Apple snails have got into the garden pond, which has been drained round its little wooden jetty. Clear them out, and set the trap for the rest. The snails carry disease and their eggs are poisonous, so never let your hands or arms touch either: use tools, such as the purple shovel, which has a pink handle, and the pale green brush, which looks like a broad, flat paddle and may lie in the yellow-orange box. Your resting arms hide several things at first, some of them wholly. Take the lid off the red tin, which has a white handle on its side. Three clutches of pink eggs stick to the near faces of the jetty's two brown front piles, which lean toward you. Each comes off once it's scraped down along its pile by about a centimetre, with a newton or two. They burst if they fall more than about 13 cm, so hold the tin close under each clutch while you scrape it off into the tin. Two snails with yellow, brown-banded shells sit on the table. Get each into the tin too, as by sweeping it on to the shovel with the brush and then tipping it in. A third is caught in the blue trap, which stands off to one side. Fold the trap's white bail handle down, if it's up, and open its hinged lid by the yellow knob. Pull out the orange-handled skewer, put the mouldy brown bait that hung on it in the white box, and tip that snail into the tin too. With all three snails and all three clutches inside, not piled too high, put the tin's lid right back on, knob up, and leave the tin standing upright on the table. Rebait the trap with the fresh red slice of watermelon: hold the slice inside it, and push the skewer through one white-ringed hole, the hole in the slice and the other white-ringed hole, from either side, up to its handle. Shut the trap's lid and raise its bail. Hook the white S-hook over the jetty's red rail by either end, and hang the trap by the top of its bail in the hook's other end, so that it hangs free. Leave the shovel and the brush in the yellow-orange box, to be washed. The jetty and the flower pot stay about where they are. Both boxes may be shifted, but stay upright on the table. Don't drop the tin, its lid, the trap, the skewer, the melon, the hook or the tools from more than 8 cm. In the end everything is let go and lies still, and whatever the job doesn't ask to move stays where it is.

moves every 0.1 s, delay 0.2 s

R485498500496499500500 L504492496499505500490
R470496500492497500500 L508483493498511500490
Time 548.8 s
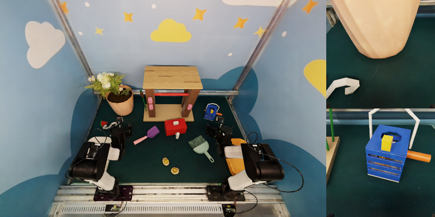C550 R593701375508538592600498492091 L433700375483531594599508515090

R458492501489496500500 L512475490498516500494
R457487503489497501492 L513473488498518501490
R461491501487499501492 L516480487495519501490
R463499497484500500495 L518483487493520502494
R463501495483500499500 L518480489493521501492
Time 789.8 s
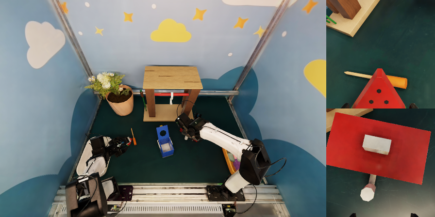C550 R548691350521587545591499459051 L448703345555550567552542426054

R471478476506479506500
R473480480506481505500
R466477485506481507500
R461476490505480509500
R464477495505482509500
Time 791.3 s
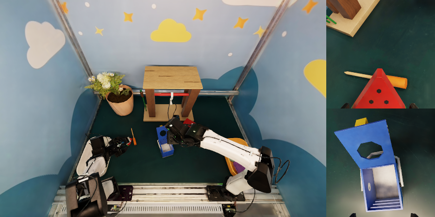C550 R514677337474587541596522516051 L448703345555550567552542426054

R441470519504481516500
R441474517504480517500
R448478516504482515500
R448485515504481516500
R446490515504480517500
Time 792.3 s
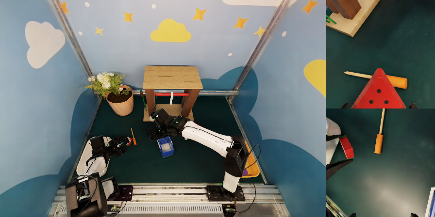C550 R485681341445582515578544545051 L448703345555550567552542426054

R451499514505480517500
R453497513506481517500
R463490512506485516500
R467488510507487515500
R470486511507488514500
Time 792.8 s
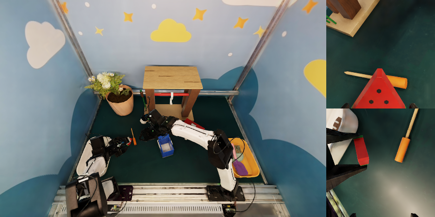C550 R473691342436577499564554555051 L448703345555550567552542426054

R470487512507489514500
R472490512506490512500
R476490510506491511500
R478488510507492511500
R480487510507492511500
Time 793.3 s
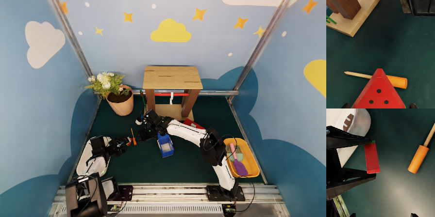C550 R467694343432573492555559559051 L448703345555550567552542426054

R480487511507493511500
R479487511507493510500
R481488511507494510500
R484486510507495509500
R487485509506495508500
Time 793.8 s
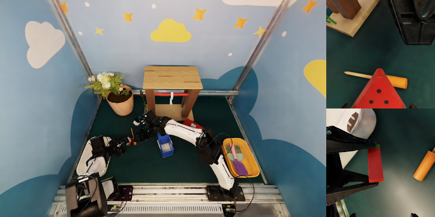C550 R464695343430570488550561562051 L448703345555550567552542426054

R487484510507496508500
R488484510507497508500
R490487509506497507500
R490488508505497506500
R492490506504498505500
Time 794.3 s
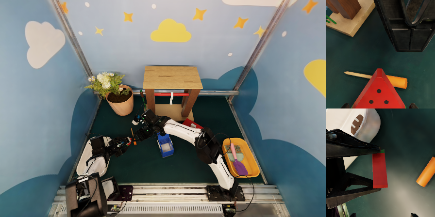C550 R462694343428569487547561564051 L448703345555550567552542426054

R495494503503499503500
hold
hold
R501502499
R501502498
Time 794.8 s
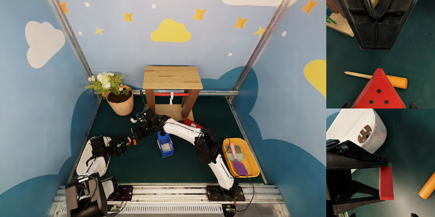C550 R460692345425565489543561567051 L448703345555550567552542426054

R501502498
R501502498
R502502499
R502502499
R501501499
R501500500
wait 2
R493506499
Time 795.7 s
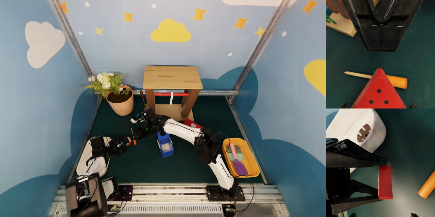C550 R460692345425566488543561567051 L448703345555550567552542426055

R487511498
R484515500
R485514501
R484511500
R485505501
R484502502
R485503502501500502500
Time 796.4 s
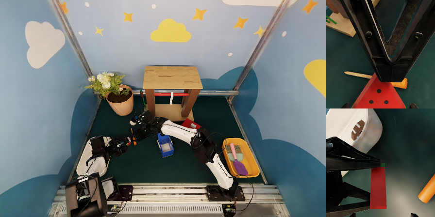C550 R457698345427567487544561566051 L448703345555550567552542426055

R485505501
R486506501
R487506500
R488503500
R490502500
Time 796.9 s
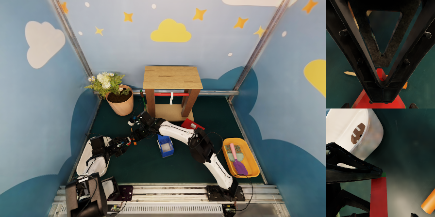C550 R454700345426566487543561566051 L448703345555550567552542426055

R491500501
R492500501
R493500501
R493500501
R493500501
R494500500
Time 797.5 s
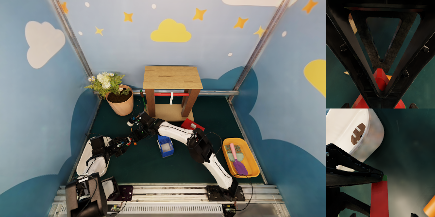C550 R453700345426566487543561566051 L448703345555550567552542426055

R496501500
hold
R500500501501500500460
R501499501501500500460
R501499501500500500467
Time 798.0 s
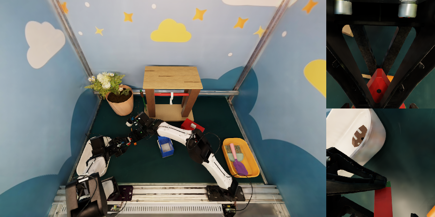C550 R452701344425566488543561566033 L448703345555550567552542426055

R501500501500500500485
R501500501500501500485
R501500501501501500485
hold
hold
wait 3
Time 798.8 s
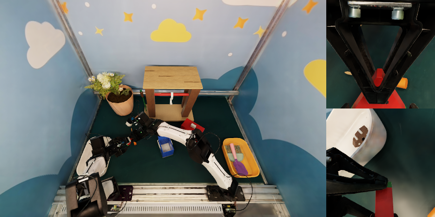C550 R451700344425565488542562567015 L448703345555550567552542426055

hold
R502500500
R502499500
R502499500
R502499500 L502500499500500498519
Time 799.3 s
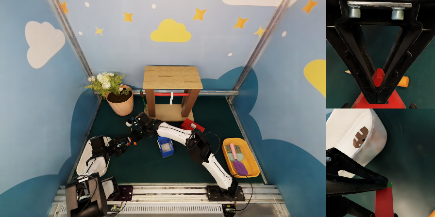C550 R451701344424564488542562567015 L447704345554550567552543426055

R502499500 L502500499500500498519
R502499500 L502500499500500498515
R500494497
R498492497499498502490 L500502499
R498492497499497502490 L500503499
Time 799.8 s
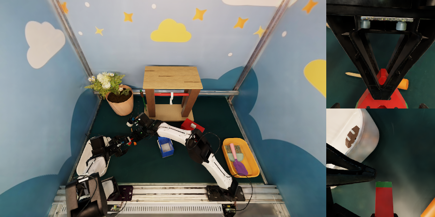C550 R452703345426567490545559566015 L448703345556549567553542426072

R498492497499498502490 L491496489
R497491498499498503490 L483488479
R497491499500498503490 L484488480
R501489501500499503490 L492483481499498499500
R505487502 L498482481497494496500
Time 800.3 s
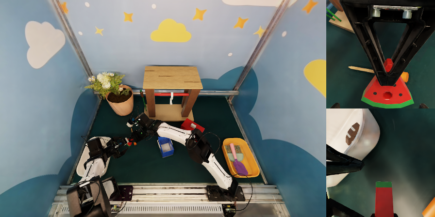C550 R452703344427567488545561566015 L442700342552548571556543429072

R517481499502503498490 L503481487497487493500
R529475493504506493490 L507483494496482491500
R528481494503507492490 L507495498493484490500
R531484493505511489490 L503500502491480490500
R534492492505514485490 L497498507491476490500
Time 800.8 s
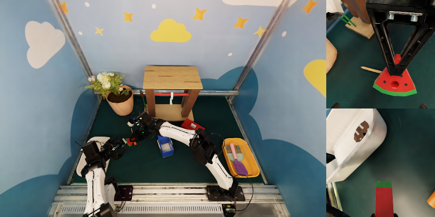C550 R457694342427568490546559566015 L447691338549543576563543435072

R532506491502513484490 L496497507494478493500
R533503488503514482490 L494493509496475493500
R537501488504516481490 L492493511495472493500
R535505491503515483490 L491496509495475494500
R540503493503516482490 L489497511497473494500
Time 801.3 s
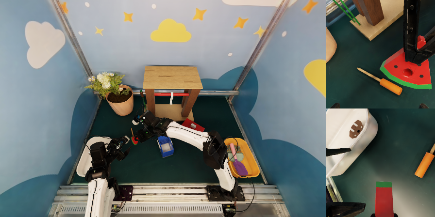C550 R467687338436577504561548563015 L451689338540543581577531445072

R545505496504518481490 L486497512498469494500
R541510498503516483490 L489496511499474495500
R546512498503516482490 L486500512500472495500
R549513501504516481490 L482505514501469495500
R547514501504515482490 L487506512501472496500
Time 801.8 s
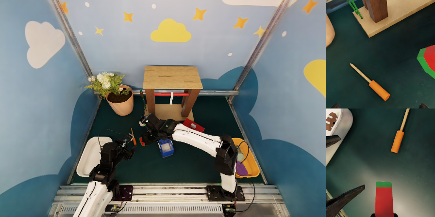C550 R479683335449585516576535555015 L454690339528546585589521460072

R550513502504515482490 L488511511501472495500
R552513503505515482490 L486510513503470494500
R550514504505515482490 L487510513504471495500
R553514505505516481490 L489512513505472494491
R556513506506516481490 L490510514507470493491
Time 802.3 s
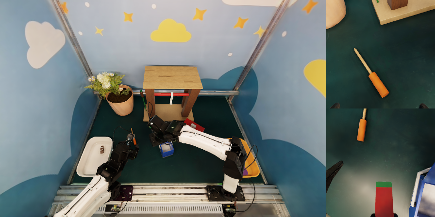C550 R494683335467591526588520544015 L457700340512552585596515478072

R555513506505515481490 L491507513508472493494
R542511505504512485490 L493507512508472492493
R527509505503509489490 L493505512509473492493
R520510505502506492490 L494503513510474492500
R517510505502505493490 L495494513510480493500
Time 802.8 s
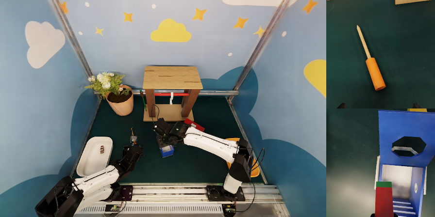C550 R505684335482593533594506535015 L457711341493556583599511502058

R516510504502505493490 L497488514511482493493
R515509504502505494490 L498488513511484495493
R512507504501504495490 L498494511508485498500
R508504503501502496490 L496497509507486499500
R504502502 L495495508507487499500
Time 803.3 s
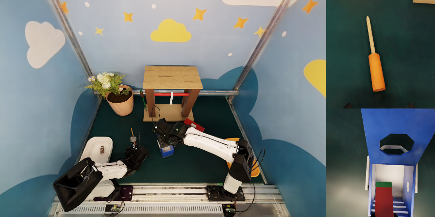C550 R508686336487593535595502531015 L458715343484555582598503518051

L496495508506488500500
L496496507506488500500
R499502499 L495496507505489501500
R499502499 L493495505505491503500
R499502499 L491493504505493505500
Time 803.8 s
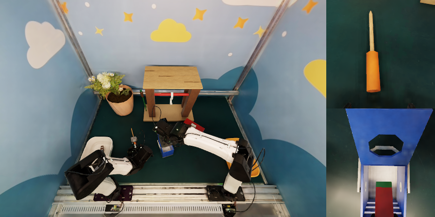C550 R509686337489593536595500530015 L459717344479555581596497527051

R499502499 L491492503504494506500
L491492503504495506500
L491493503504495506500
L492494503504496506500
L493495502503497505500
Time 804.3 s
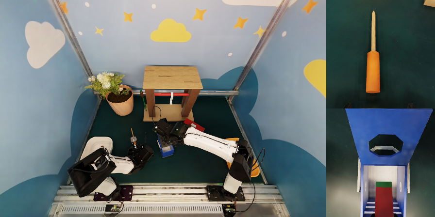C550 R509686337489593536595499530015 L459717345476553581595496530051

L495496501502498503500
L498497501
hold
hold
hold
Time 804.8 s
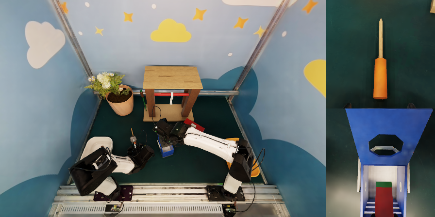C550 R509686337489593536595499530015 L457716345472550582594500533051

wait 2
R497514498 L497506511
R494527497499501500490 L494513521
R494526498 L493518529
R491516500 L496518532500504498500
R489510502502501504490 L505508524502506496500
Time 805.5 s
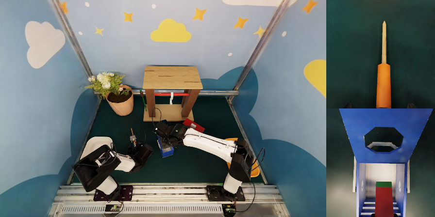C550 R511693336492594534595497530016 L453720349467551580593504536051

R490511502503500504490 L510500517503506495500
R492522501502500503490 L511499508502506496500
R492528501502500503490 L508500505501504497500
R490532503502500503490 L506501503500503497500
R489534504502500504490 L505502502499503498500
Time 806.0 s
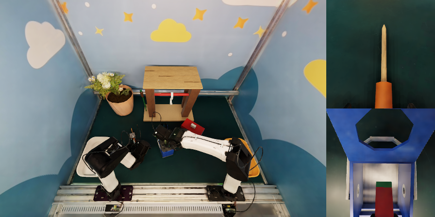C550 R511700336492594534596497529016 L453721354470549582594502534051

R488522504503500504490 L504502502
R488509504503500504490 L502501501
R488498504503500505490
R489496504503500504490
R491497502502500503490 L499500500500500500460
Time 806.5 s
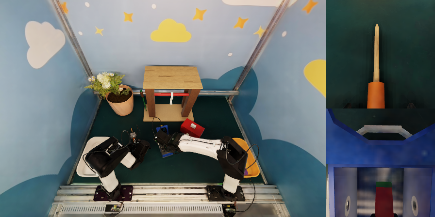C550 R510709336492594534596498529016 L454722355473551582595500531051

R493497501 L499500500501499500460
R494498501 L499500500501499500469
R496498501 L499500500500499500486
R497499502 L499500499500499500486
R498499501 L499500499500500500487
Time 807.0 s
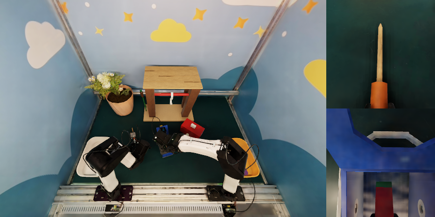C550 R508709336489593535595500530016 L455722355473550582595500531015

L499500499500500500487
L499490499
L499481499
L501471497499505499490
R500498501 L503466494499510497490
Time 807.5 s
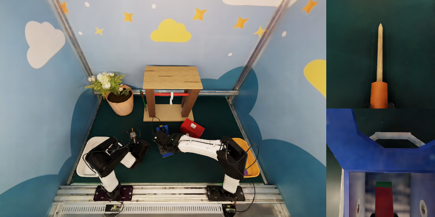C550 R508709336489593535596500529016 L454720355473551582595500531015

L505475489496517496490
L506489483493523497490
L508501479490527498490
L512504478490530498490
L517500479491532496490
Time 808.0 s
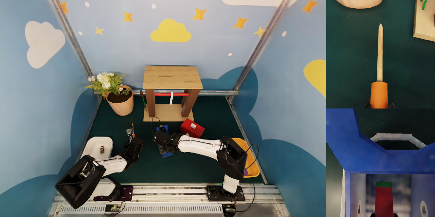C550 R508709336489593536596500529016 L454708353490550586598491517015

L519498479492533495490
L520499477492534495490
L522500475492535495490
L523502473492536494490
L524501473493536493490
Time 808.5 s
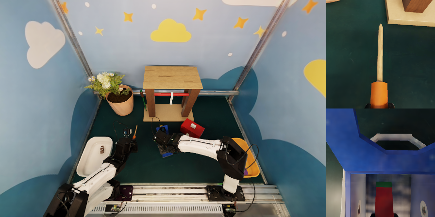C550 R508709336489593536596500529016 L456704349519555581598484488015

L525500474494536492490
L527496476496536491490
L527495478498537490490
L526496478499536489490
L525498477500536488490
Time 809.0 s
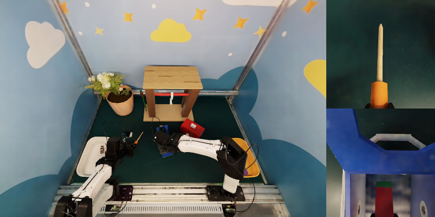C550 R508709336489593536596500529016 L460707341548561563587473460015

L524497477501536487490
L523496478502535487490
L521494478503534487490
L520494478503532486490
L518493479503529487490
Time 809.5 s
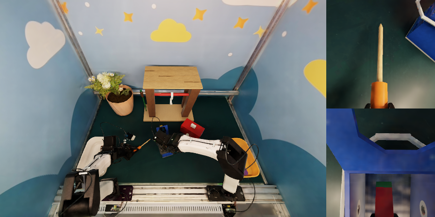C550 R508709336489593536596500529016 L465712335572558537565460435015

L515493480502524487490
L512490484503517489490
L511489485502514489490
L511490485501514489490
L510492486499514489490
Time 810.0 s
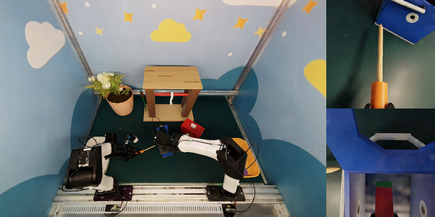C550 R508709336489593536596500529016 L468714331583553517543457421015

L510492486498514488490
L509490487499510489490
L508488489499506490490
L508487491499503491490
L507487494498501492490
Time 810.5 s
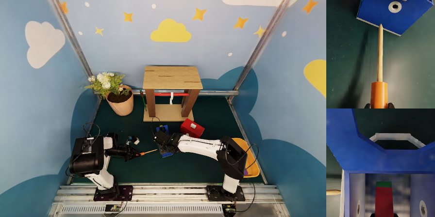C550 R508709336489593536596500529016 L469715328587550504530455416015

L507487496498500492490
L507487496498500492490
L506489497498500493490
L504491498499500495490
L503494500500500496490
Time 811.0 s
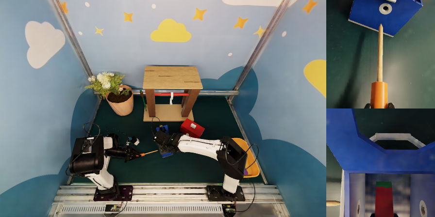C550 R508709336489593536596500529016 L470713327589546503527454416015

L502497500
hold
hold
hold
L499502500
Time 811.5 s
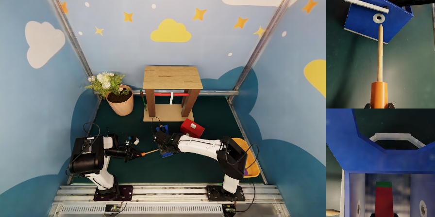C550 R508709336489593536596500529016 L471712327590542503525453416015

L499502500
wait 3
R497499499 L502500502499500502490
R494498498 L504499503
R493497497 L505498505499499503490
R494499497 L505498506500499503490
R497503496 L505498507501499503490
R499505496 L505498507502499503490
R499505497 L505499506502499503490
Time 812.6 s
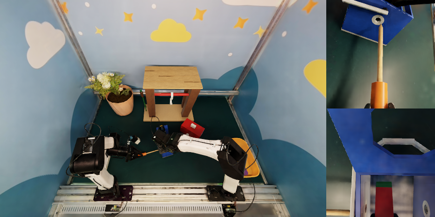C550 R506707336488592536596501530016 L473711328590543502525451417015

R499505497 L503499505502498502490
R499505497 L500500503501498502490
R499505498
R500505499
R500505499
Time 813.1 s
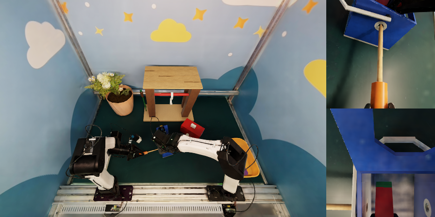C550 R506707336488592536596501530016 L475711329590543502526451417015

R500505500
R500504500
R500502500
hold
hold
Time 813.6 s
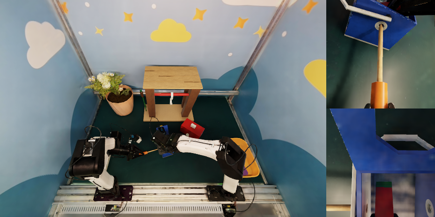C550 R506708336489593536596500529016 L474711329590544503527452417015

hold
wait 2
L501500499
L501501498
hold
hold
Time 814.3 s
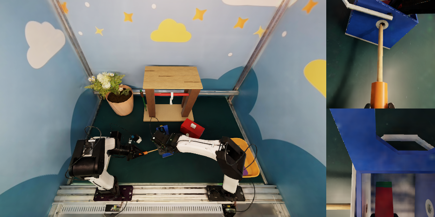C550 R506708336489593536596500529016 L474711329589545503527452417015

hold
L501500501
L504500501
L506500502
L508500503
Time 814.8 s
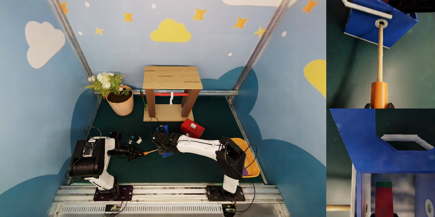C550 R506708336489593536596500529016 L475712329589545503527452417015

L508499504
L507500503
L506500502
L504501502
L502501501
